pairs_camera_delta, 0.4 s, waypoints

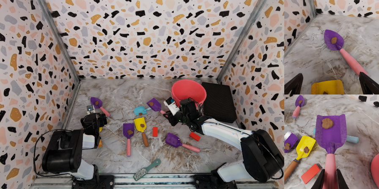R 142 117 869, -56 -3 83, 73 -49 48, 19. L -297 135 920, -25 -39 89, 96 -20 19, 93. Camera 871, 0 -65 -76

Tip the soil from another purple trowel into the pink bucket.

R: position x=+23 y=-42 z=-52 rotation rx=-8.3 ry=+17.9 rz=+15.9 grip=-19 | L: position x=+0 y=+0 z=+0
